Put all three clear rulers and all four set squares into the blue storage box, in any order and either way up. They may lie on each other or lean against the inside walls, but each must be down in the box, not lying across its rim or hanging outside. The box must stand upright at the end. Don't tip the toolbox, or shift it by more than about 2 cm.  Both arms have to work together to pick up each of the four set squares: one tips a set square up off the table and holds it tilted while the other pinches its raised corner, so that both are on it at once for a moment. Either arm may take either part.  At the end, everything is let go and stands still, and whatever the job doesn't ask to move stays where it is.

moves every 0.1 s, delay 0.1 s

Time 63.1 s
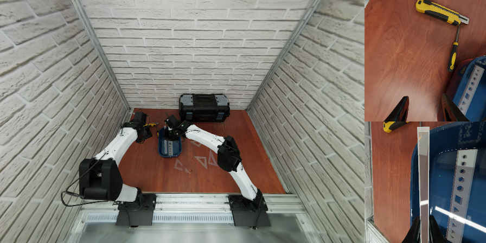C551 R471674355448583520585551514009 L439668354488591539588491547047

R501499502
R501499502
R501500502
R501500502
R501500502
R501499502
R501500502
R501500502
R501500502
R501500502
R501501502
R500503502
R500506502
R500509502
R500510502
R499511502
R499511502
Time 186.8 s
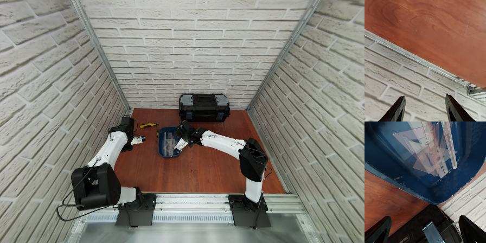C551 R501673355471581551422449536087 L407667334450585515530534411055

R512482510502505505500
R512483509502505505500
R512482510502505505500
R510482508502505505500
R508481507502504505500
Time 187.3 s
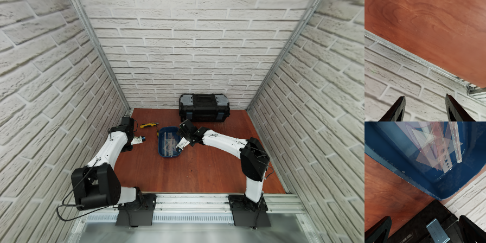C551 R504673357472581552423449539087 L407667334450585515530534411055

R506481505502504505500
R505481504502503505500
R505481504502503505500
R505481504502503505500
R505481504502503505500
R505481504502503505500
R504483504502503504500
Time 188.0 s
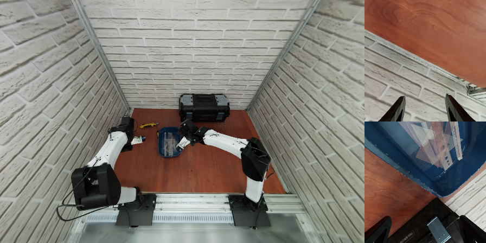C551 R505672358472580553425448540087 L407667334450585515530534411055

R502488503501502503500
R502491502501502502500
R502491502
R502491502
R502491502
R502491502
R502491502
R502492501
